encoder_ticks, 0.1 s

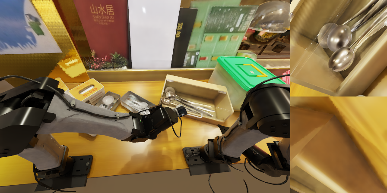R joints -114 77 23 -69 -53 3, 105 -417 68, 87 -2 -50, -36 68 -64, 0. L joints -80 106 60 12 -40 22, 193 -135 124, 75 -51 -43, -64 -40 -66, 0. Camera -76 -3 543, 65 -7 -76, -8 -100 3
748,2925,2313,1264,1451,2077,0,1138,3253,2729,2184,1587,2297,0

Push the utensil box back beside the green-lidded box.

743,2921,2320,1334,1440,2100,0,1138,3254,2729,2184,1586,2297,0
